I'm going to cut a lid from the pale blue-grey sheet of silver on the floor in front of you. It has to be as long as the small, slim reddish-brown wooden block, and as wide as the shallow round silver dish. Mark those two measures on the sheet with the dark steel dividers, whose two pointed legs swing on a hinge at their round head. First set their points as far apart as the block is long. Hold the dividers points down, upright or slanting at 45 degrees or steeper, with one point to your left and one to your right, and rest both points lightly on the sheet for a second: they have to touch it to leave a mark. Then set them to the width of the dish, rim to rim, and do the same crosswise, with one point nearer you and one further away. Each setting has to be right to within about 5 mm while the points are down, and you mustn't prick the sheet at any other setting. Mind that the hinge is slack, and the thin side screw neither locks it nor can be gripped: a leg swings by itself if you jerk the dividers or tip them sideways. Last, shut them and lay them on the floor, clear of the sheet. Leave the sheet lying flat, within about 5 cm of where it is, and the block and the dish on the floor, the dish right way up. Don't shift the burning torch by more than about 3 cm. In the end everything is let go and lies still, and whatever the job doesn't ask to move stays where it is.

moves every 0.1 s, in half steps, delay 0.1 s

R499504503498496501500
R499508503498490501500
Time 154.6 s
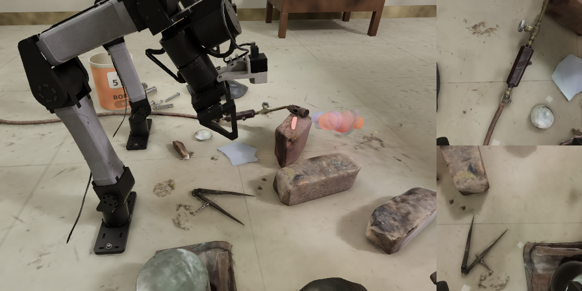C534 R505577382549587503507499400092 L498577508548588504505502400092

R497520506495480503493
R497532511491468505493
R495538516488456504500
R497536520489450501500
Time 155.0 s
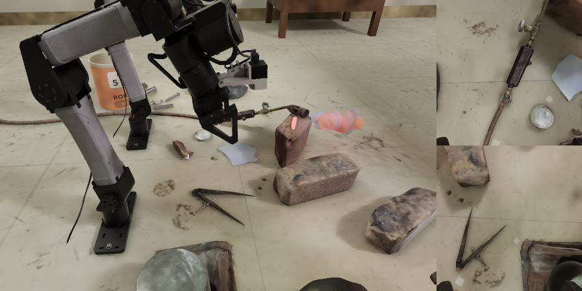C534 R504582382544590504518496402086 L498577508548588504505502400092

R497534524490444498492
R495532525489442497492
R495532525489440497500
R493530526489440497500
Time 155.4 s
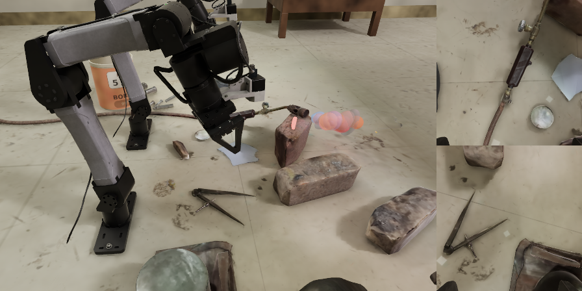C534 R504590384538592509541491409078 L498577508548588504505502400092

R494530528491440496493
R492530529492440497493
R492532529492440497500
R492534531491438500500
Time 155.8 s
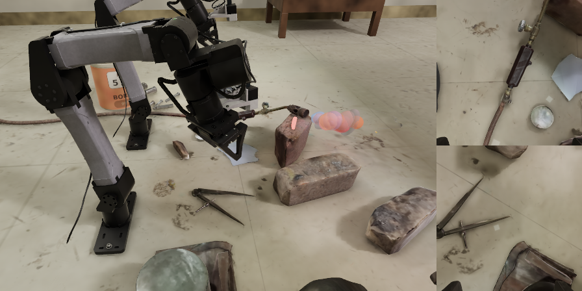C534 R503596385534593512563487424072 L498577508548588504505502400092

R492538531491438500492
R492540531492438502492
R492544529493440504500
R492544529491440505500
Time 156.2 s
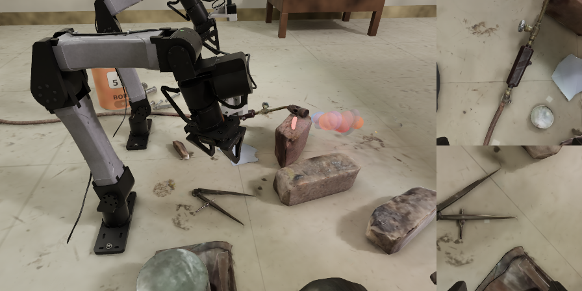C534 R501603388528595514583484447064 L498577508548588504505502400092

R492548529492440506493
R491548527492440506493
R491550525490440507500
R490550523489442508500
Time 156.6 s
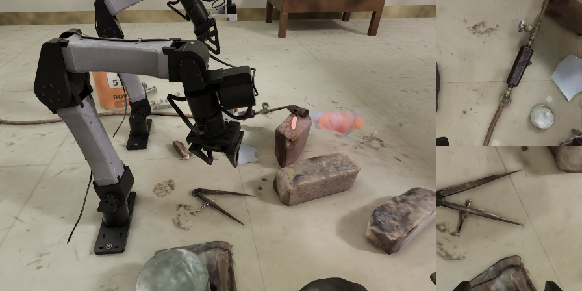C534 R501609391522596516594484470057 L498577508548588504505502400092

R489550522489442508493
R486552516486442507493
R484552513484444508500
R484552513484444508500
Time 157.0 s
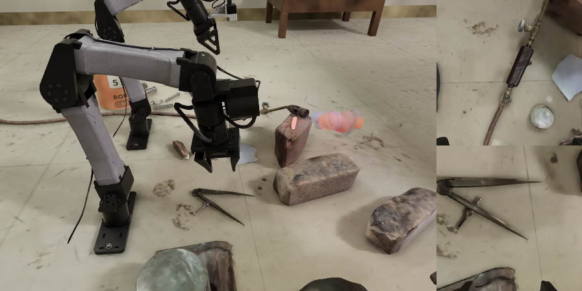C534 R500616394515598515599485497051 L498577508548588504505502400092

R486552512485444510492
R485552510485444510492
R483552511483444511500
R481552512483442511500
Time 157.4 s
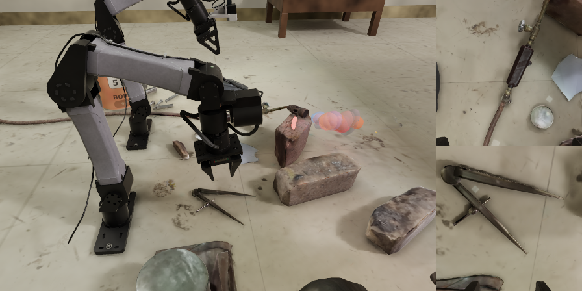C534 R500623397510599511596488524043 L498577508548588504505502400092

R480554510483442511493
R481558507483444511493
R480564506483450511500
R484566504487458509500
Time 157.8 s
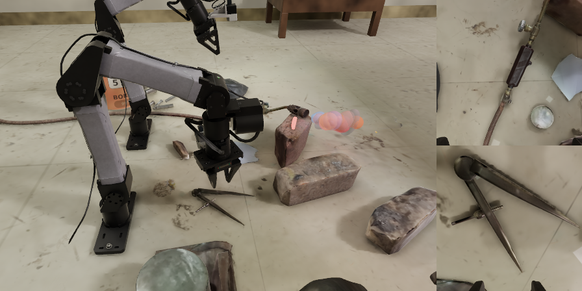C534 R499632399504600505586494551037 L498577508548588504505502400092

R485562501489466508500
R486552498490474507500
R488542499492482506500
R487536498494488505500
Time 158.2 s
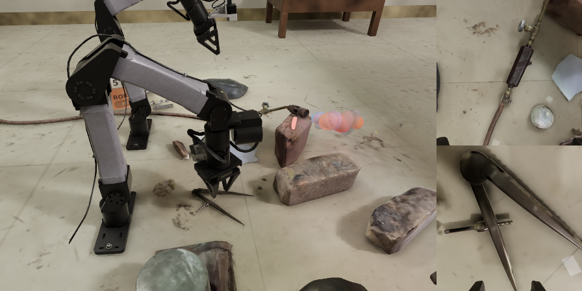C534 R499639400503600502580496560037 L498577508548588504505502400092

R485532497495490507500
R482530496496492509500
R480528497496494509500
R478528498496494509500
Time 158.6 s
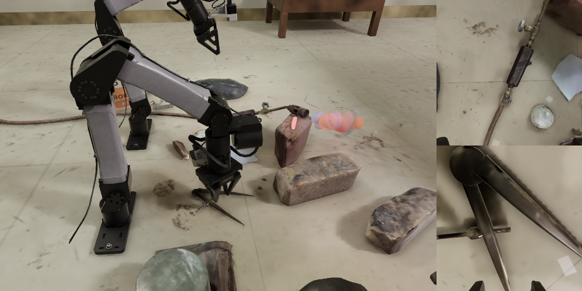C534 R500643400504600502579496561037 L498577508548588504505502400092

R478528498496494509500
R478524498497494511500
R478518498497496511500
R478512498498496510500
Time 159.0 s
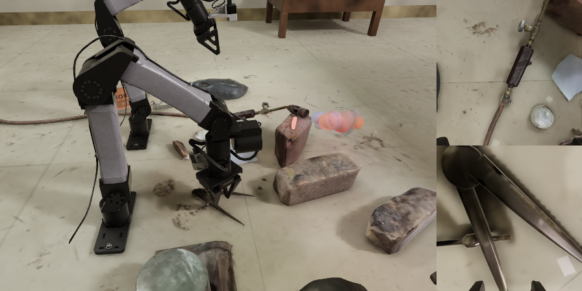C534 R500645400504600502578496562037 L498577508548588504505502400092

R476510497497496511500
R475510495497496511500
R475510495497496511500
R475510495497496511500
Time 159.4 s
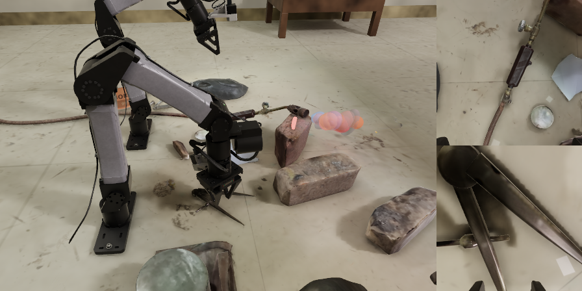C534 R500646400504600502578496562037 L498577508548588504505502400092

R478506498497498508500
R483504498497498508500
R486500498498498505500
R490500498
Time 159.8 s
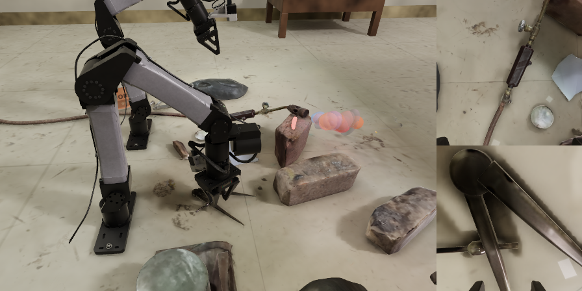C534 R498646400502600501578498563037 L498577508548588504505502400092

R493498499
R496498500
hold
hold
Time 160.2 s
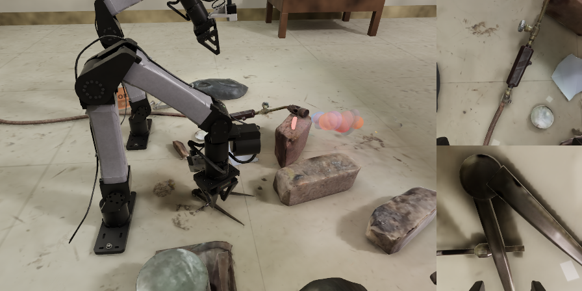C534 R497646400500600500577500563037 L498577508548588504505502400092

hold
hold
R502506499502500495500
R501512497503500492500
R501516497501500493500
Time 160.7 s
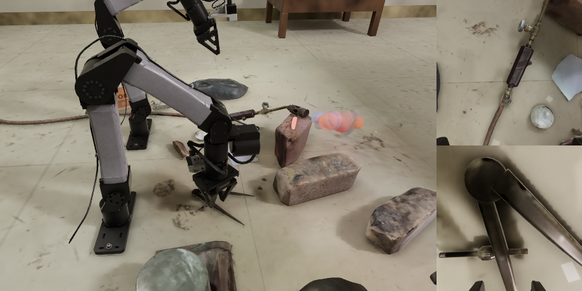C534 R495648399497600500577502563037 L498577508548588504505502400092

R516512501502500490500
R528502501502500487500
R526504502502500490500
R521508501502500495500
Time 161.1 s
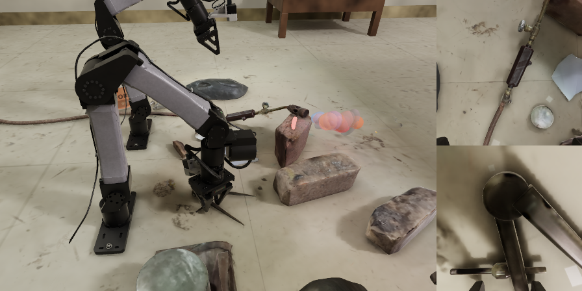C534 R493650399497600500577503563037 L498577508548588504505502400092

R516512501
R516516501501500497500
R516514501
R519510501
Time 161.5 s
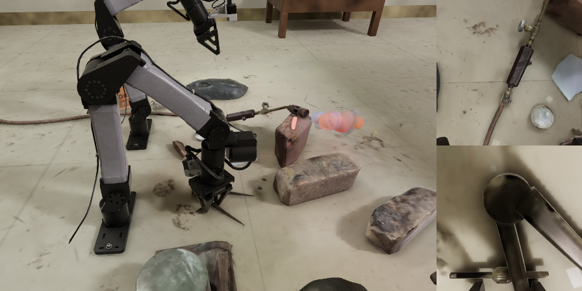C534 R493651399495600499577504563037 L498577508548588504505502400092

R519510501
R519510501
R519510501
R519510501
R519510501
R519510501
R519510501
R519510501
R519510501
R519510501
R519510501
R523502501503500492500
R528494501502502487500
R526496502502502487500
R526498502503502489500
R526498502503502489500
R526498502501502488500
R528498501501502488500
R528498501501502488500
R526498502503502489500
R526498502502502490500
R523498501502500490500
R517498502501500493500
R506498499
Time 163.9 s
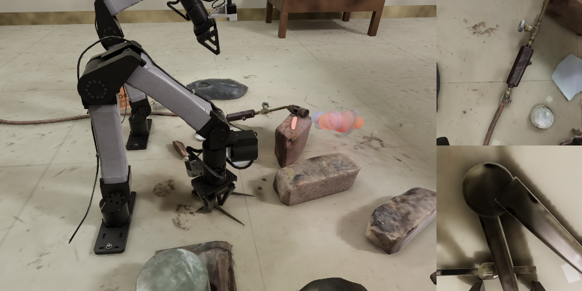C534 R496651399501600500577499563036 L498577508548588504505502400092

hold
hold
hold
hold
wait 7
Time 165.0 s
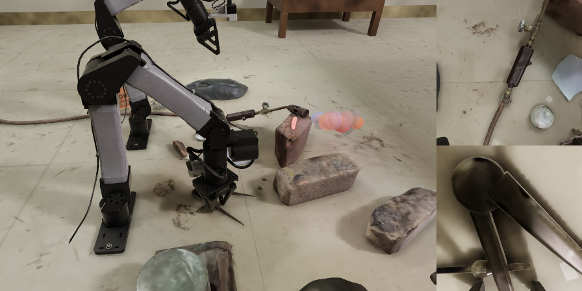C534 R497650399501600500577499563036 L498577508548588504505502400092

R496498500
R496500500
hold
hold
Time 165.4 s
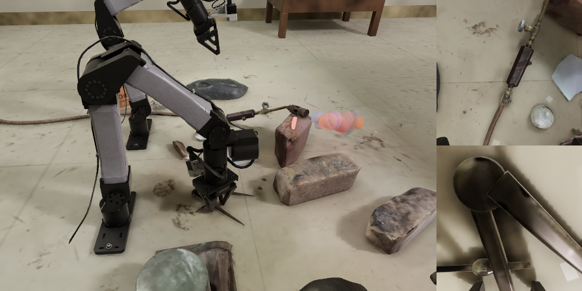C534 R497650399501600500577499563036 L498577508548588504505502400092

hold
hold
hold
R500500500500500500464
R500500500500500500464
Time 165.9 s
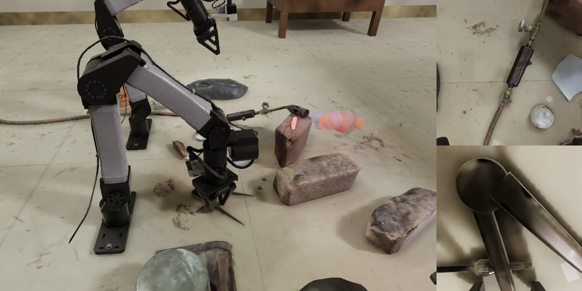C534 R496650399500600500577500563013 L498577508548587504505502400092

R500500500500500500485
R501500502502500499491
R501500502502500499491
R501500502502500499491
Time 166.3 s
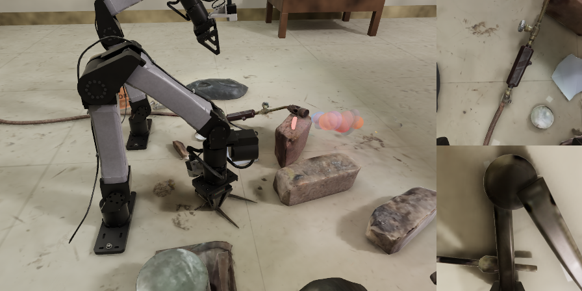C534 R496650399500600500577500564010 L498577508548587504505502400092

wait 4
R501490502
R501478502
R502450508501506502491
R503424514501510502491
R506414537505524504491
R500418556507540510491
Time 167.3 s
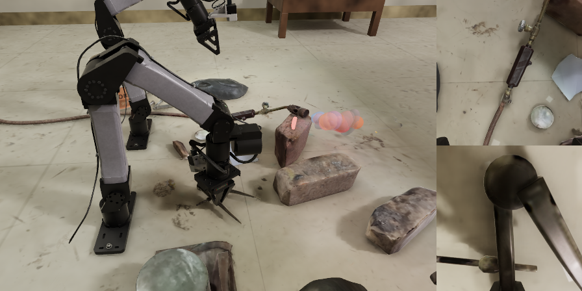C534 R499643400500600500578500562010 L498577508548588504505502400092

R496440570510550515491
R492462576513560520491
R491482574515564524491
R494488575515566524491
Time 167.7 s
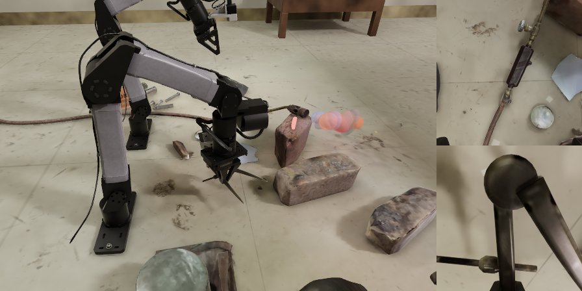C534 R502635410498600503589501545010 L498577508548587504505502400092

R501484576517566520491
R509480579519566519491
R513482577521566518491
R514482574523566518491
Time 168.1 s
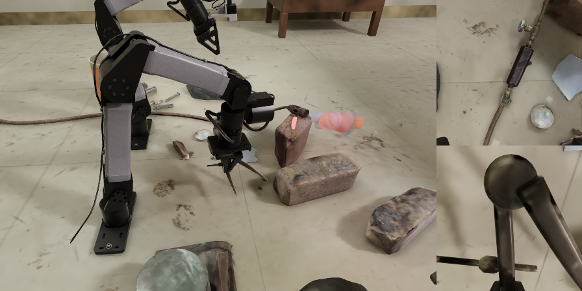C534 R505633420494599511598504519010 L498577508548587504505502400092

R513482572522566516491
R516480573524564515491
R520480573524564512491
R525480570526564511491
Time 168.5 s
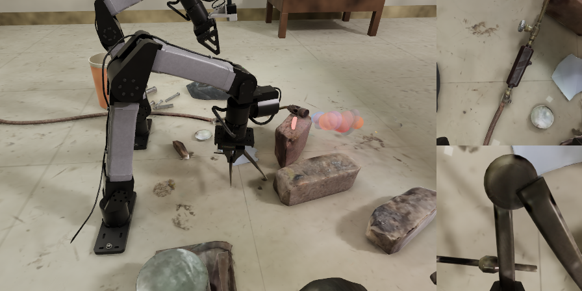C534 R507631428493598520599508492010 L498577508548587504505502400092

R532480569526564507491
R541480571529564503491
R547478573529562499491
R550476571529562496491
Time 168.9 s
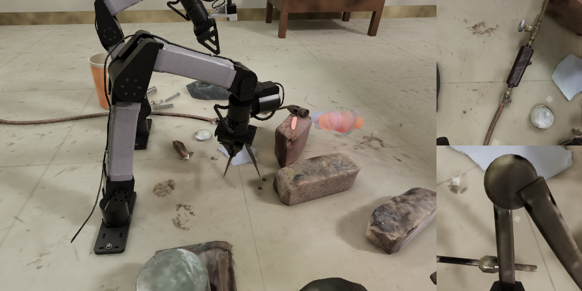C534 R509629433496596527593514465010 L498577508548587504505502400092

R552472570530562493491
R553470567531562491491
R552468565533562490491
R550468562534560487491
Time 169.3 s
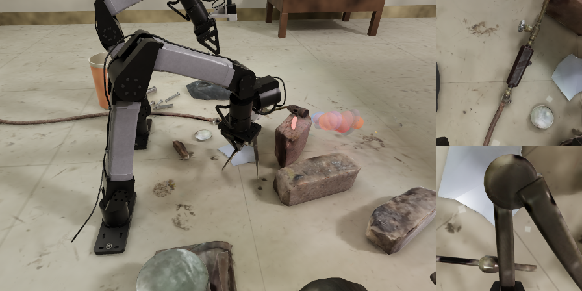C534 R514628439505594533580516442010 L498577508548587504505502400092

R548466561535560484491
R550458562536560479491
R557450563535558473491
R563446560535560468491
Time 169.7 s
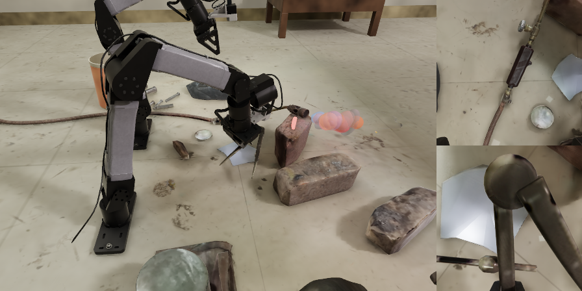C534 R517629445515591539563521425010 L498577508548587504505502400092

R567446555532560465491
R568444553530562462491
R568442553529562460491
R567438551530564457491
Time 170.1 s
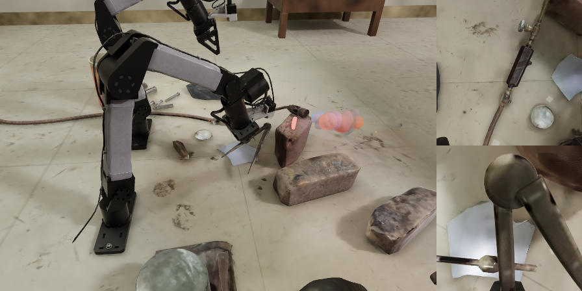C534 R521629451531587538545522414010 L498577508548587504505502400092

R567434546528564454491
R565430543527566452491
R563426544528566449491
R561428540528566449491
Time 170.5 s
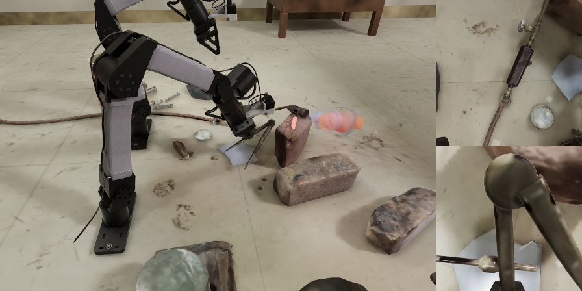C534 R524628457549581531526520406010 L498577508548587504505502400092

R558434538524566451491
R552444531522562455491
R550454526520554460491
R549452524519548463491
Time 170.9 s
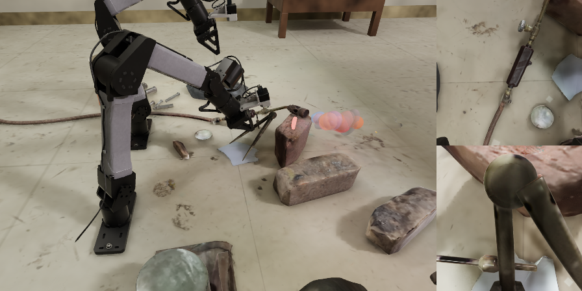C534 R525627461565574518506518402010 L498577508548587504505502400092

R550442526521544462491
R550434530523542461491
R544438529522534464491
R539444527521532467491
